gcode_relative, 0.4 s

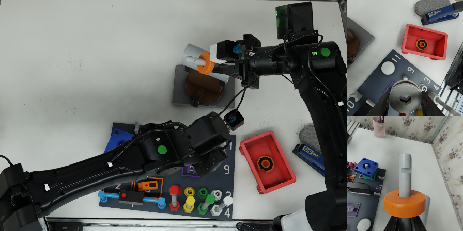R 345 -114 298, 19 83 -52, 96 -5 27, 14. L 193 -125 176, 24 -52 -82, -83 -55 11, 41. Camera -23 -23 990, 34 0 -94, 1 -100 1

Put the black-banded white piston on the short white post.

T1 G91 G1 X0.0 Y0.0 Z0.0 A0.0 B0.0 C0.0 S0.0
T2 G91 G1 X-6.4 Y-14.1 Z-42.4 A7.6 B3.2 C0.8 S0.0
